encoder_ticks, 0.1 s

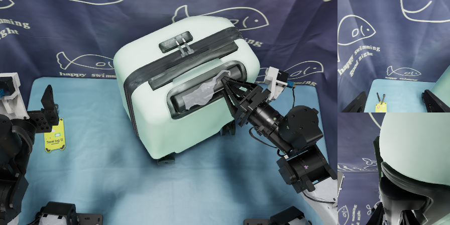R joints 27 53 53 1 -19 90, 281 -107 396, 70 72 2, 1 1 -100, 28. L joints -4 43 73 -46 -9 -3, 241 319 412, 96 9 -27, 10 -100 -1, 78. Camera -79 10 1061, 40 1 -92, 3 -100 0
2356,2655,2650,2063,1836,3072,28,2003,2535,2881,1521,1942,2019,78

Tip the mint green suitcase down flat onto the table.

2250,2763,2703,2102,1497,3064,0,1909,2532,2922,1497,1851,1975,77
